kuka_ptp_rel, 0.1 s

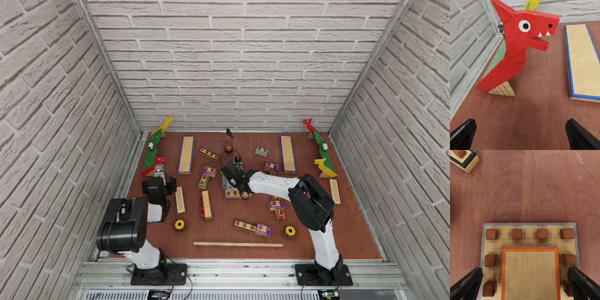R joints 47 121 83 -26 24 40, 383 4 48, 56 2 -83, 3 -100 -1, 93. L joints 4 92 21 45 -13 7, 376 367 76, 86 28 -43, 21 -96 -20, 93. Camera -118 65 903, 63 0 -78, 0 -100 0

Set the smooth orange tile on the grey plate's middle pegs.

R: PTP_REL {A1 0.01, A2 0.02, A3 -0.07, A4 -0.04, A5 0.02, A6 0.02}
